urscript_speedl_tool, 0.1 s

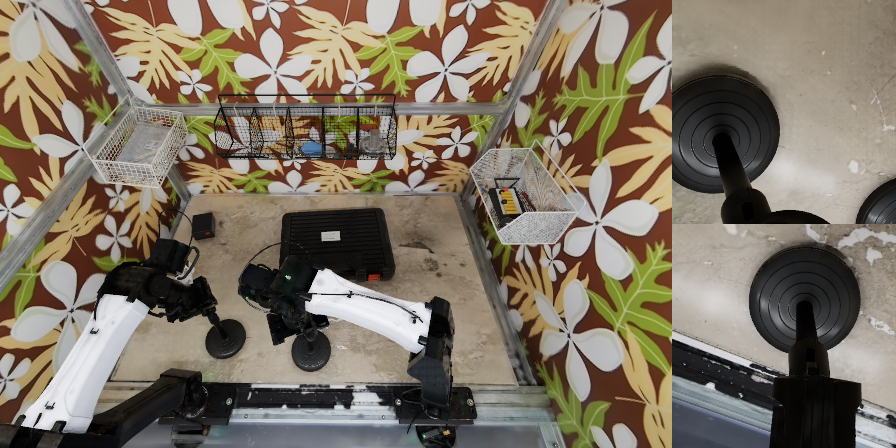R -93 670 221, -6 100 2, 93 5 36, 74. L -334 700 291, 16 96 21, 87 -24 43, 34. Camera 889, -1 79 62, 100 2 0

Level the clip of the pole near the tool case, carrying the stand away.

speedl(in_tool([0.007, -0.001, 0.027, 0.00, 0.00, 0.00]), a=5) # right
rq_move(45) # right
speedl(in_tool([0.009, 0.001, 0.005, -0.01, -0.19, -0.05]), a=5) # left
rq_move(177) # left
